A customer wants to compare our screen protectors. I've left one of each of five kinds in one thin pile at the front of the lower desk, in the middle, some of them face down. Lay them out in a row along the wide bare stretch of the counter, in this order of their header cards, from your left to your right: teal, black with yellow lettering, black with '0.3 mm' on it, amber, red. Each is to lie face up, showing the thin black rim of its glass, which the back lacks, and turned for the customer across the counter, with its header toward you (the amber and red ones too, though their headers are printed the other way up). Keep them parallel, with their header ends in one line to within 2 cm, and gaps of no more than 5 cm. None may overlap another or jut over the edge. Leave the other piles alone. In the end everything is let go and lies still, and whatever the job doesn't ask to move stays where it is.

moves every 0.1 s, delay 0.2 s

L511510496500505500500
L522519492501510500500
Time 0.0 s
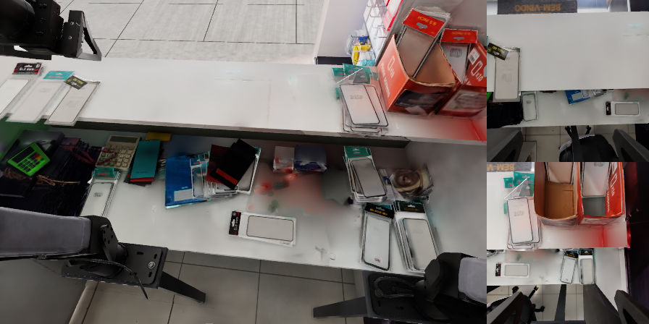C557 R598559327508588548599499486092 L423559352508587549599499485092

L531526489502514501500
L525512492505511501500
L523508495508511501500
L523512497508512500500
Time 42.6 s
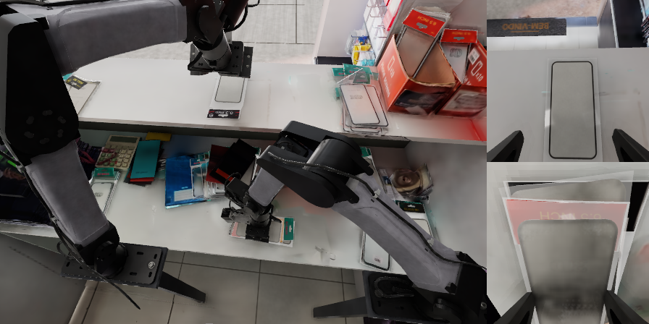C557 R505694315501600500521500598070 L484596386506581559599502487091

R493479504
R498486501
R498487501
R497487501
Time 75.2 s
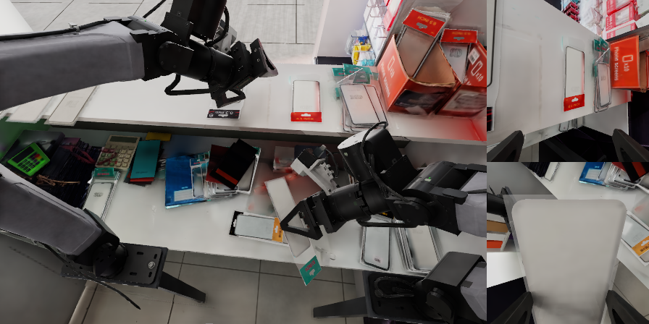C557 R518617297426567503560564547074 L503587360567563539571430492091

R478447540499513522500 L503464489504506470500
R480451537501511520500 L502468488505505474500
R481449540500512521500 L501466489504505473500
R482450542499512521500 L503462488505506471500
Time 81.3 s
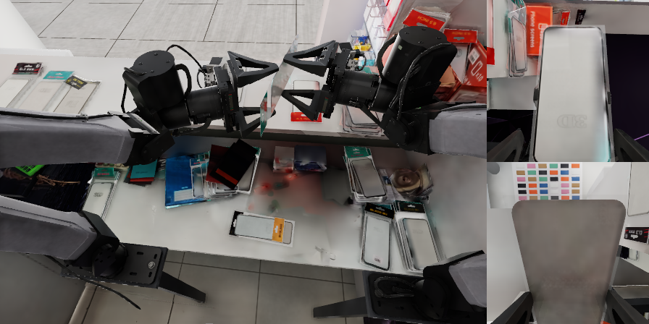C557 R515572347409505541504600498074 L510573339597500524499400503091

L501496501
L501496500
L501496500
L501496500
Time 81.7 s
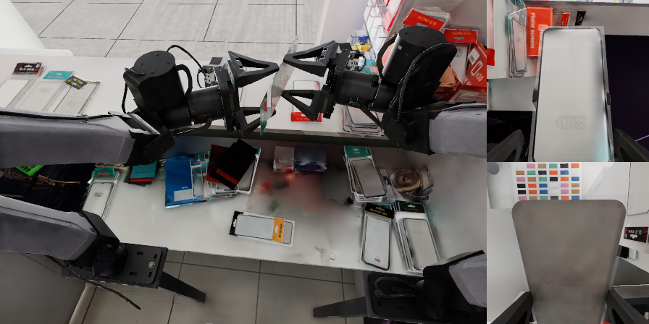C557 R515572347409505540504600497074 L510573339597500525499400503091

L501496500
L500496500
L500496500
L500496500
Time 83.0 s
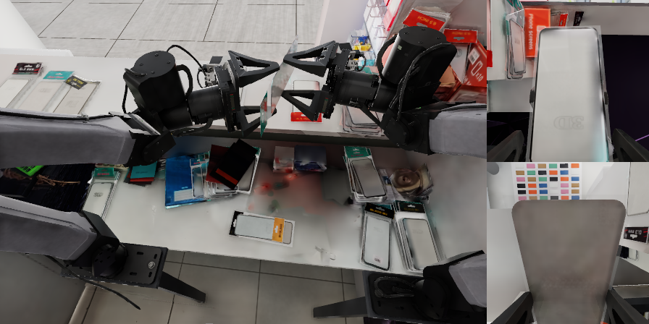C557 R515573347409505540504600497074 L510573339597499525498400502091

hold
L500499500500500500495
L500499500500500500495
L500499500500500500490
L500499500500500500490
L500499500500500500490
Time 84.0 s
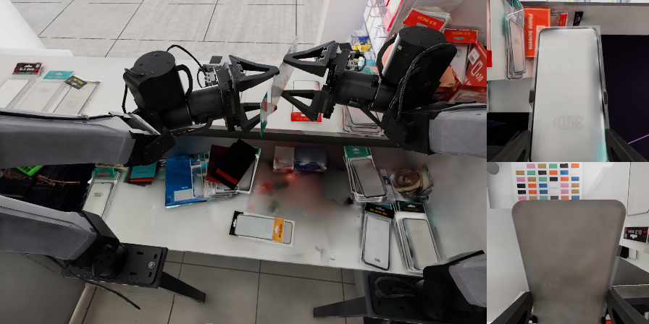C557 R515573347409505540504600497074 L510573339597499525498400502074

L500499500500500500495
L500499500500500500495
L500499500499500500505
hold
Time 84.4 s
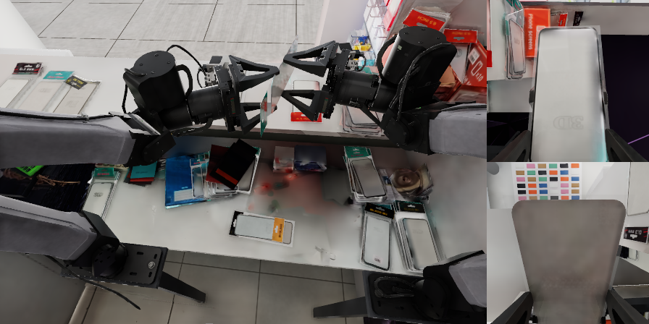C557 R515573347409505540504600497074 L510573339597499525498400502074

hold
R500500500500500500518
R500500500500500500518
R500500500500500500511
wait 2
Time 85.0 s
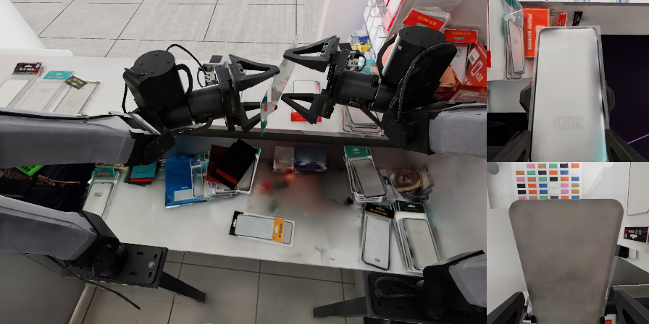C557 R515573347409505540504600497091 L510572339597499525498400501074

hold
R507503492501499499500 L491507509502498507500
R515506485503498497500 L481513519505495514500
R511515472507495493500 L474517524508494519500
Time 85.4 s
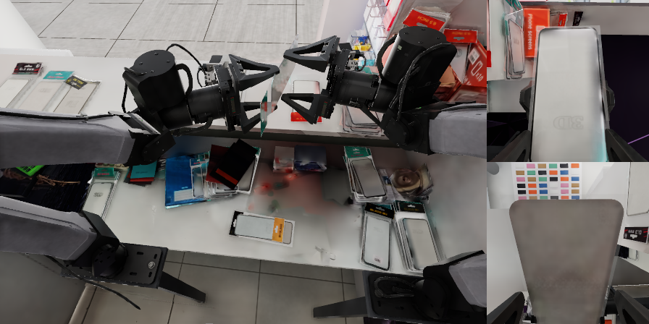C557 R516573348409505541504600497091 L510572339597499525499400502074

R501520461511491489500 L470520525508495521500
R493519461512490490500 L477523515506499520500
R488523461513488489500 L475526512504500521500
R484527459514487488500 L472526511504501522500
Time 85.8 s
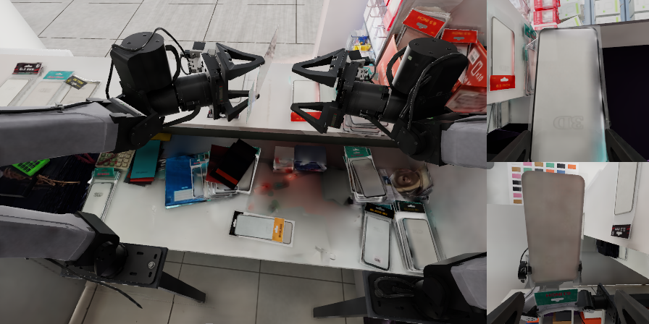C557 R519577343409509540511599503091 L502573348593510535513401495074

R486523463513488489500 L474521509504501519500
R486524464515488489500 L472518509504501519500
R486526465516488488500 L470519509504502521500
R487524468514489489500 L473517508503502518500
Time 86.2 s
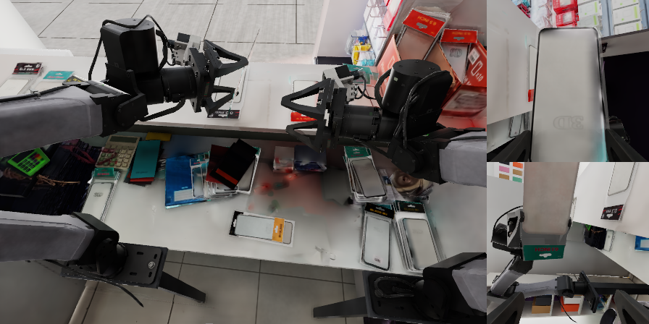C557 R515584333406515532521597516091 L493577355588526540531405492074

R487527470514489489500 L471516509503502519500
R488530471515490489500 L470518509502502520500
R490529474514491490500 L472517509501502518500
R489534475513491488500 L471519512501501520500
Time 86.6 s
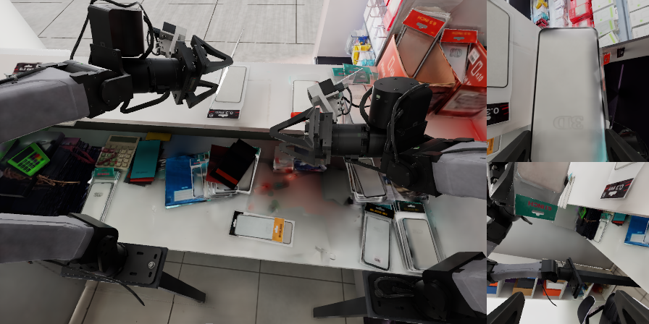C557 R511591325405521522528591531091 L484579360581538545547413488074

R489538478514491488500 L469525514499500521500
R489539479512491488500 L471527515498500520500
R490543479511491487500 L468529515498499521500
R490542481513491488500 L467529514498500522500
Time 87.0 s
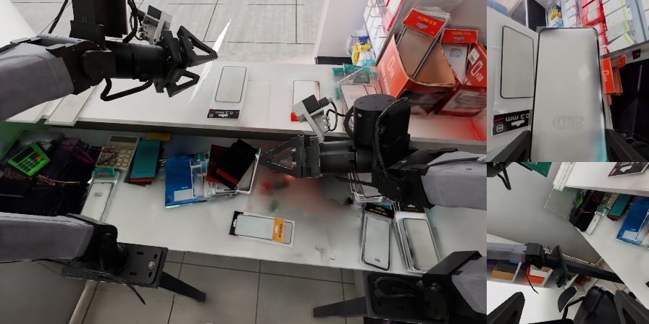C557 R506602317406530515533582547091 L474577366572549549563424484074

R490540482513491489500 L468527513498500521500
R491543484514491488500 L466527514498499522500
R491541488517490488500 L464529514498499523500
R492533491517492491500 L468529512498500520500
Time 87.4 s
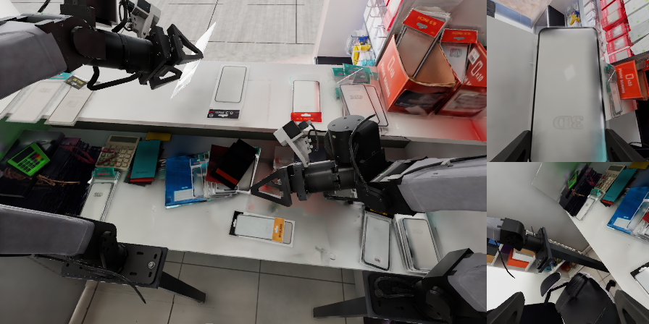C557 R502614311409541508538573557091 L465580371561560553576437484074

R493535495518491490500 L465529514498500521500
R494536499520490490500 L463530514498499523500
R495531500517492492500 L469526513498499519500
R494531505518491492500 L468527513498499520500
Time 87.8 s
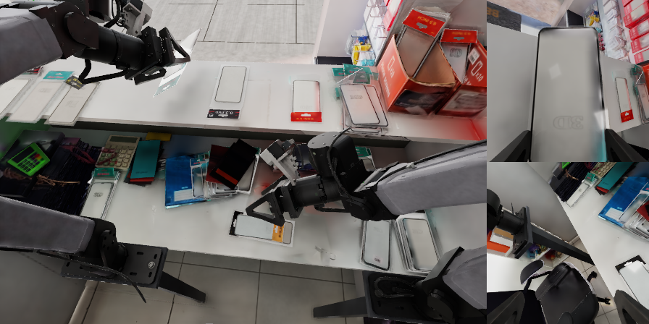C557 R501625308413550506540561568091 L457582375549567555585451484074

R492529510520490492500 L466528514499499521500
R492525511518491493500 L469527514499499519500
R494528513518490493500 L467530514498499520500
R496530514519490492500 L466531515499499521500
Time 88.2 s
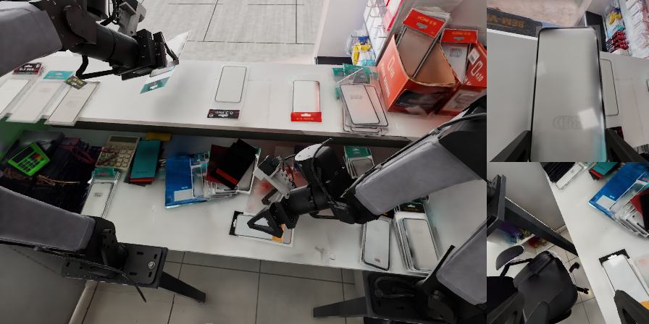C557 R501638308420560504540548578091 L448586379535573559593467484074

R496531514517490492500 L468530515499499519500
R499533514517490492500 L469537515499498518500
R499535514517489492500 L470544515499499517500
R501537515516489492500 L470551515499499517500
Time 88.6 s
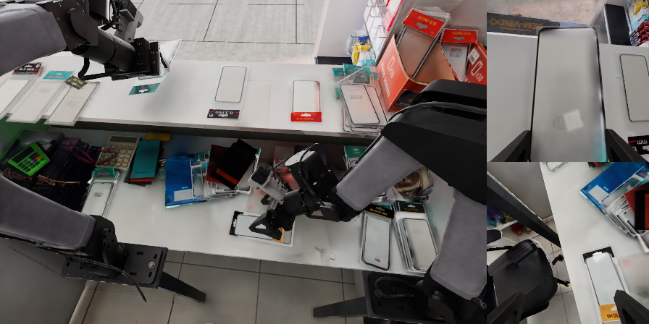C557 R501649311426567505536533587091 L440591382522577560598484485074

R502539513515489491500 L476554509498499513500
R503539512514489492500 L483550506498499510500
R504541512513490492500 L489544504499500507500
R504531510511492494500 L491535505500500505500
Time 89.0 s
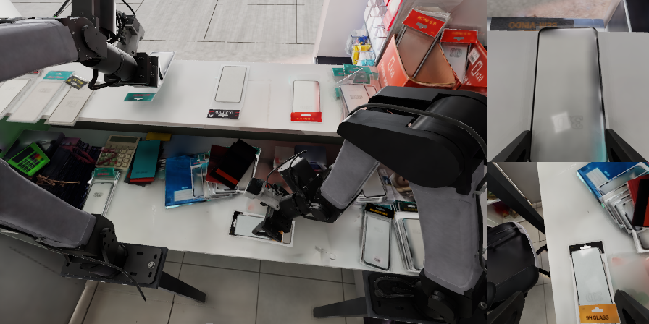C557 R502664314433574506528518594091 L433602385510580560599498486074

R504531508509493495500 L493528503499500503500
R504530507508494496500 L494522502
R504533506507495496500 L495520501
R505530504506495497500 L495522500497500502500
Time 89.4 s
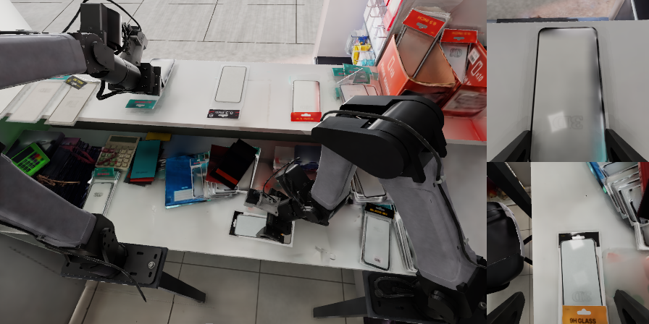C557 R504673316438578506522510597091 L433605386508579561599501486074

R503521504505496498500 L495522499497500502500
R501516504505497499500 L495520498497500501500
R500514503504499500500 L497513498
R501514501 L499503500
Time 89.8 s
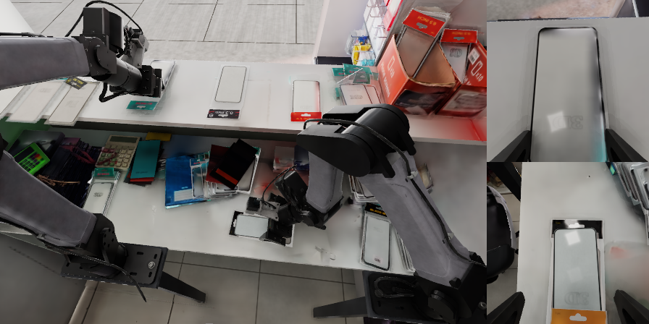C557 R505682316440580506517505598091 L432608386507579561599502486074

R502513500
R501511500501499500500
R500510501 L501502499
R501511501
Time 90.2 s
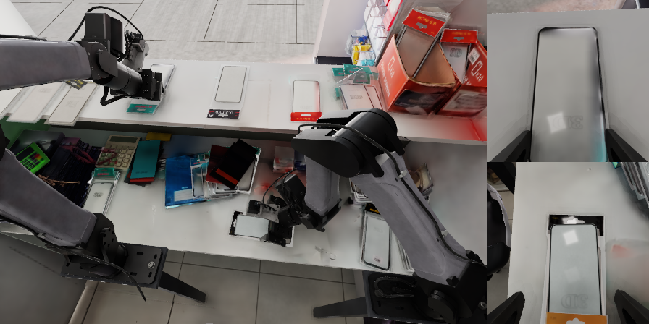C557 R506686316441580507516503599091 L431610386507579560599502486074

R502511499
R502508498 L500502499
R501505498 L500502499
R500503499 L501502499
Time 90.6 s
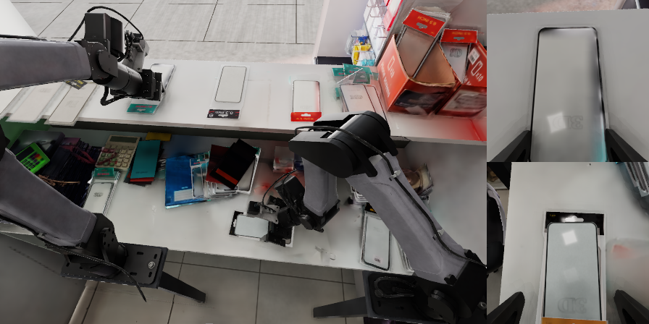C557 R506689317441580508516502599091 L431610386507579561599502486074

R500503499 L500502499
R501503499 L500502499
R501503498 L500502498
R501503498 L500501498
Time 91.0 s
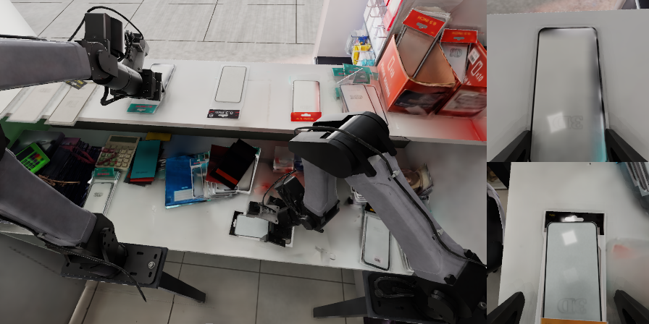C557 R506689317440580508516502599091 L431610386507579561599502486074

R501502498 L500501498
L500501498
L500501498
L500501498
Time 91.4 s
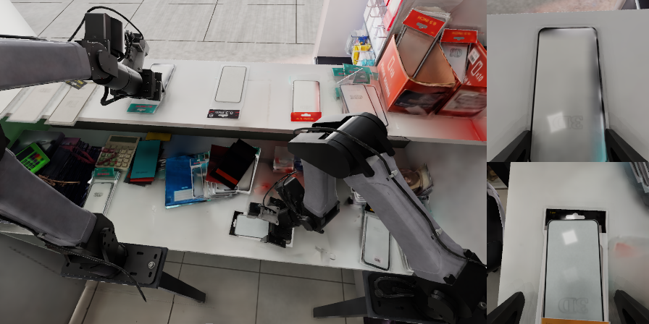C557 R506690317441580508516502599091 L431610386507579561599502486074

L500501498
L500501498
hold
L500501498
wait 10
R498504501 L500501499
R495508503501501500500 L500500500
R494510505
R491508507502501502500 L500499500
R492504509502502502500
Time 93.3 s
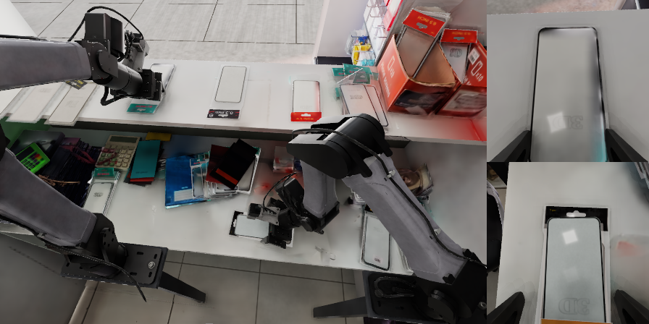C557 R506692316441580508516502599091 L431610386507579561599502486074

R493504508502502502500
R494505506
R495507505
R495505505
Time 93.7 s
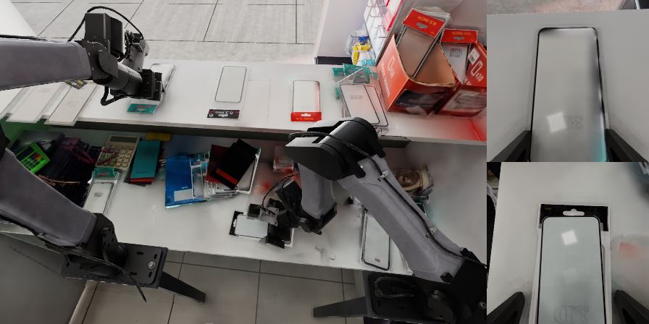C557 R505694317440580509516502599091 L431610386507579561599502486074

R495502505
R494499505
R495499505
R495499504 L500498502
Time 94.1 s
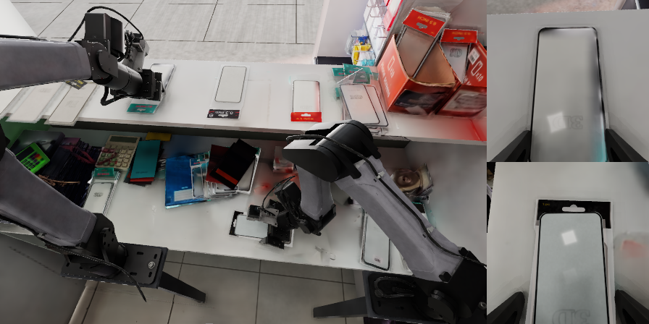C557 R505696317440580509516502599091 L431610386507579561599502486074

R496499503 L500498502
R498500502 L500498502
hold
L500499502
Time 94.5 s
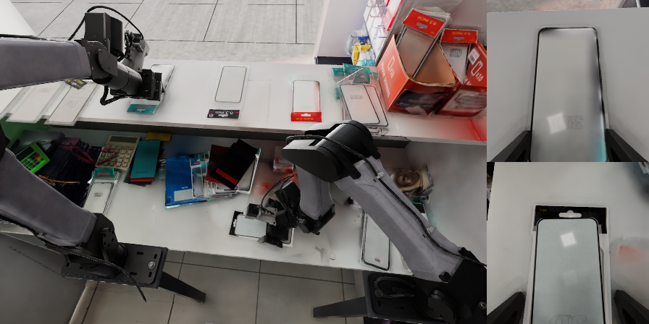C557 R504695318439579509517501599091 L431610386507580560599502486074

L500499502
L500499502
L500499502
L500499502
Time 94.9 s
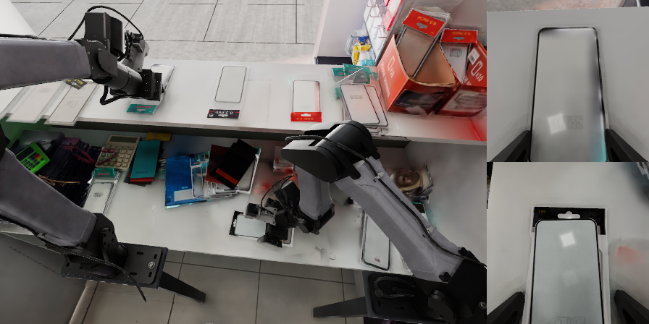C557 R504696319439579510518501598091 L431610386507580560599502486074

L500499502
L500499502
L500499502
L500499502
L500499502
hold
hold
hold
hold
R500501499
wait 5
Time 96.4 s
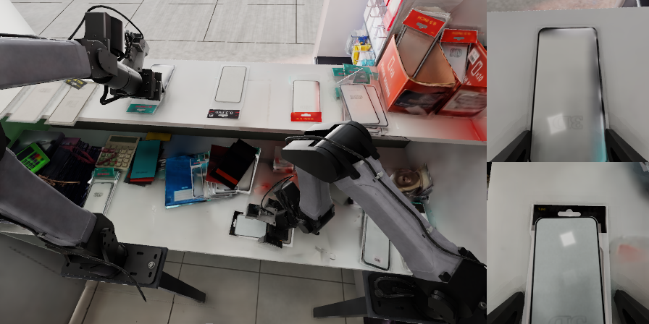C557 R504696318440579510518501598091 L431610386507580560599502486074

R499500500499500500495 L500499501501500500518
R499500500499500500495 L500499501501500500518
R500500500499500500490 L501499501501500500511
R501500499499500500490
R501501498499500500490
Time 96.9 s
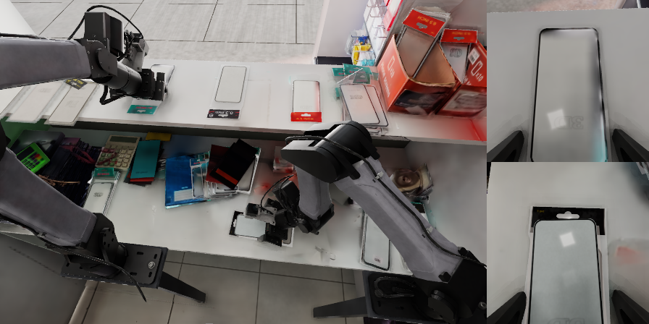C557 R504696319439579510518501598085 L431610386507580560599502487091

R502501498499500499490
R501501498499500499490
R502501498499500499490
R502501498499500499495
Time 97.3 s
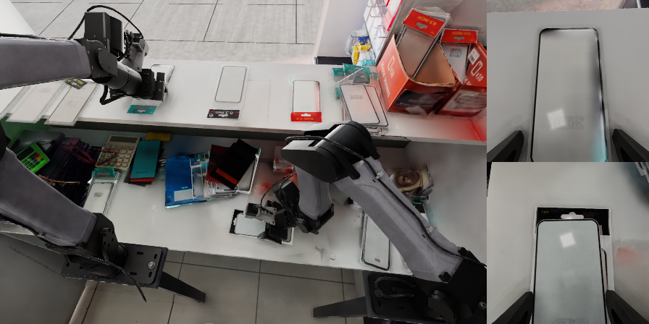C557 R504696319439579510518501598072 L431610386507580560599502487091

R502501498499500499495
R502495498499500499495 L500492500
R502489498499500499505 L500485500
R502475498 L500462500
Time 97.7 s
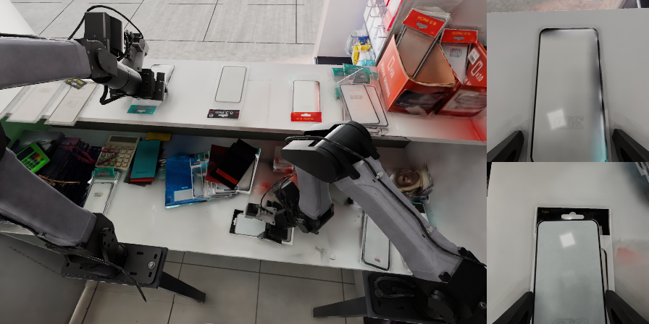C557 R504696319439579510518501598072 L431610386507580560599502487091

R500460500 L500440500
R498464503 L500446499
R494473508503500502500 L500465492
R495486507502500502500 L499487485
R498491503 L499494486496500500500
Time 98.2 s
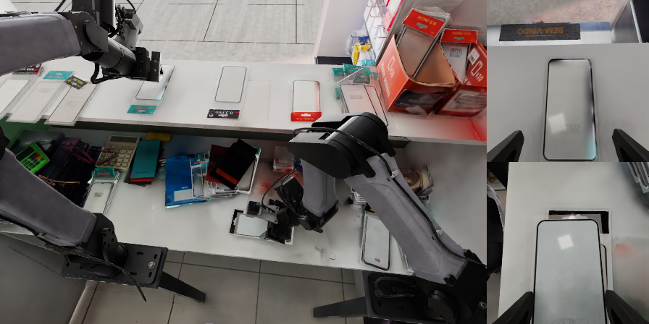C557 R505689317441580508517503598072 L431597390507578563599502487091

R497491504 L499491489
R496490505502500502500 L500489491
R496490506503500502500 L500487494
R496491505502500502500 L500487497
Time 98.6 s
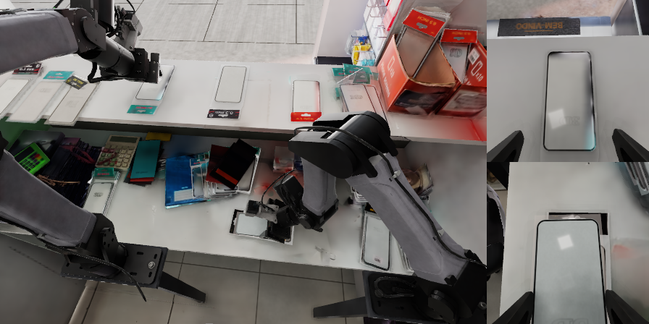C557 R505688317441581508517503598072 L431598388507580559599502487091

R497494504 L500491500
R499498502 L500496501
hold
hold
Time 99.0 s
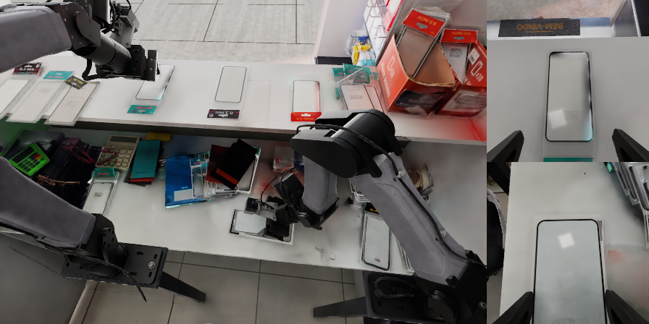C557 R504686318440580509517502598072 L431595386507580560599502487091

hold
R497476497501506500500
R495453495502513500500
R491433496504519501500
R487429498505522502500
R489434500505525501500
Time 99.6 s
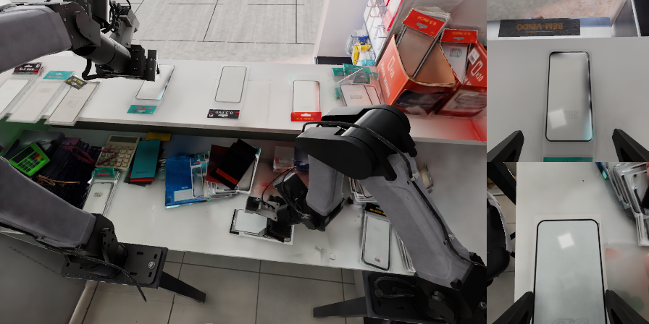C557 R503674315440579514524500597072 L431595386507580560599502487091

R496440497504527499500
R501443495504527499500
R504444494505527499500
R508444494506526499500
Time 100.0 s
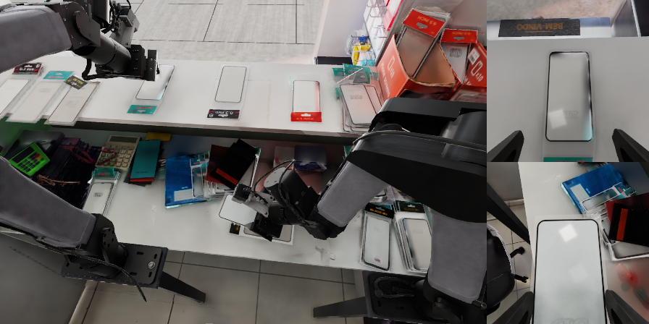C557 R496648313439573531540495591072 L431595386507580560599502487091

R511445494506526499500
R514444500505527499500
R514441508505529500500
R509436522504531501500
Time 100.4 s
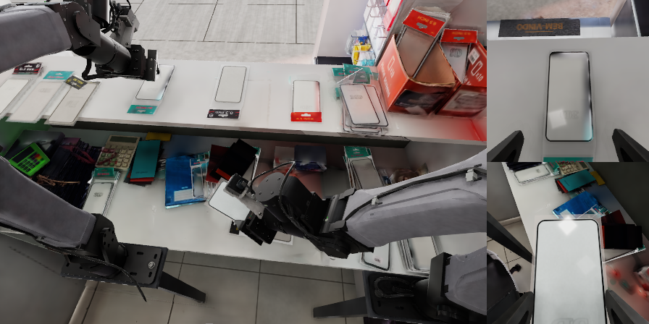C557 R494630308442568545554491583072 L431595386507580560599502487091

R507433531503533502500
R507440543500533501500
R509448548498533499500
R510464551497530497500
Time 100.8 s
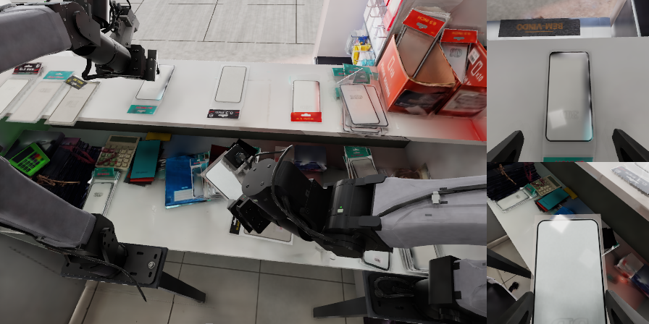C557 R494608312452564560574493567072 L431595386507580560599502487091

R512481551495528495500
R512495548494524493500
R511501533495518494500
R509499535496516496500
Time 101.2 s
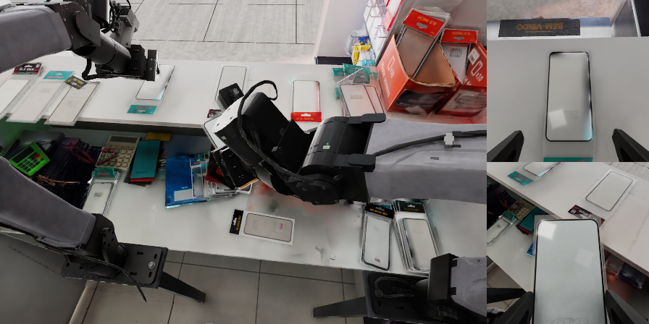C557 R493594328469566568590497544072 L431595386507580560599502487091

R509499539496517497500
R508497549496519497500
R506499539497515497500
R509504537496514497500
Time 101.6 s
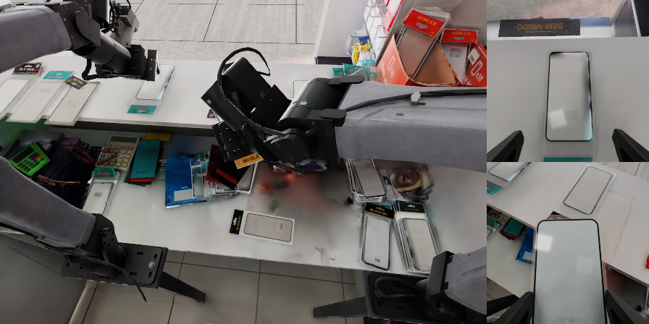C557 R495592339479570568595498531072 L431595386507580560599502487091

R512508538496515497500
R513509547495517498500
R511509537496514498500
R513512534495513498500
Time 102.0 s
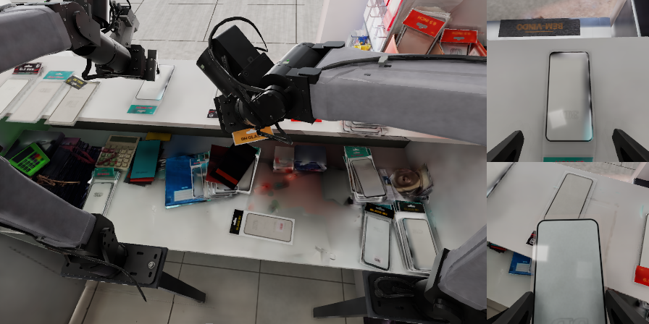C557 R497591348487572568598499520072 L431595386507580560599502487091

R514516533495513498500
R515519541494515499500
R514519533495513499500
R514525528495511499500
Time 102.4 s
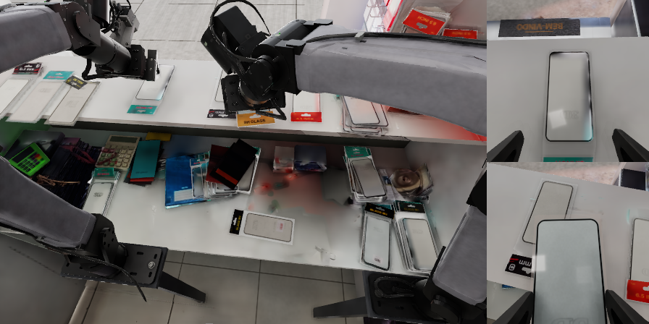C557 R501593359496575566600499507072 L431595386507580560599502487091

R513527523495510499500
R511528525496510500500
R512527526497510500500
R510522521497508499500
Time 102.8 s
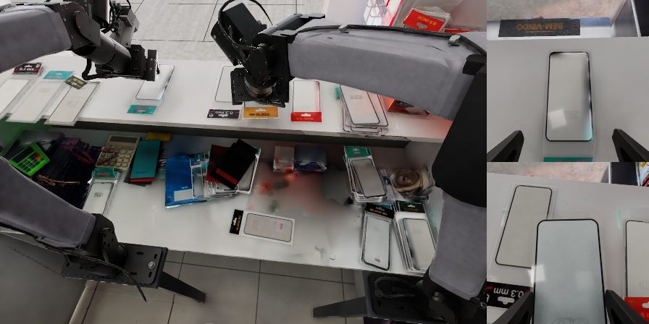C557 R505598367502578563600499497072 L431595386507580560599502487091

R505519516499506500500
R502517512499504500500
R501518510499503500500
R502521510500503499500
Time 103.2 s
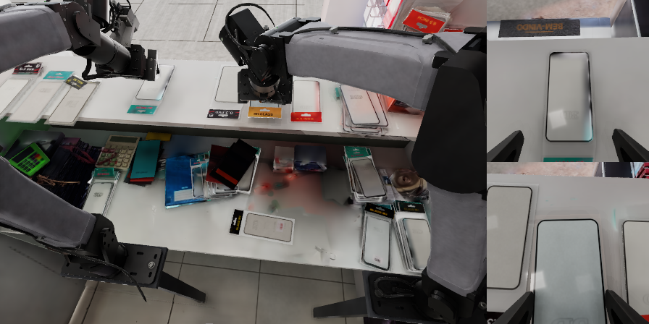C557 R509603371506580560600499491072 L431595386507580560599502487091

R503523511500504499500
R503525510500504499500
R504527510499504499500
R504526509499503499500
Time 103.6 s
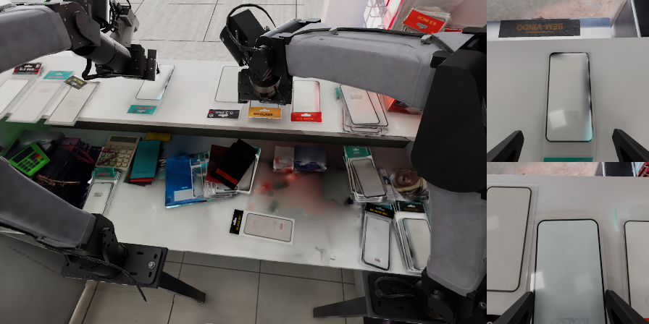C557 R509604372506580560600500490072 L431595386507580560599502487091

R503523509499503499500
R502520508499503498500
R501518508500503498500
R501517508500503499500
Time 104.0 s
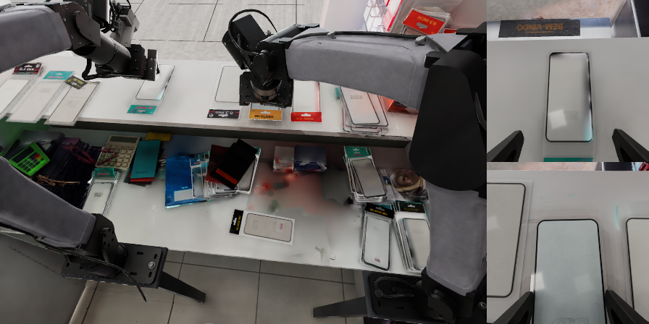C557 R509607372506580560599500489072 L431595386507580560599502487091

R501516508
R502513507
R503507505
R503504502
